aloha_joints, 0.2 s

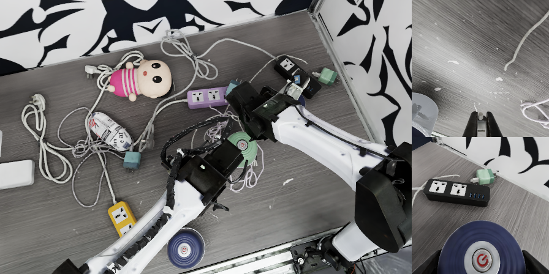R joints 21 106 72 -47 54 71, 384 -305 112, 37 -72 -59, -84 -53 11, 82. L joints -56 118 95 -68 0 -90, 216 -17 73, -1 2 -100, 56 -83 -2, 10. Camera 147 -4 772, 30 -9 -95, -26 -96 1
[-0.983, 2.055, 1.659, -1.179, 0.007, -1.563, 0.11, 0.375, 1.856, 1.256, -0.825, 0.944, 1.245, 0.91]

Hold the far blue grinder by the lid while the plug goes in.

[-0.948, 1.972, 1.764, -1.354, -0.002, -1.477, 0.00, 0.437, 1.603, 1.032, -0.611, 0.956, 1.074, 0.46]
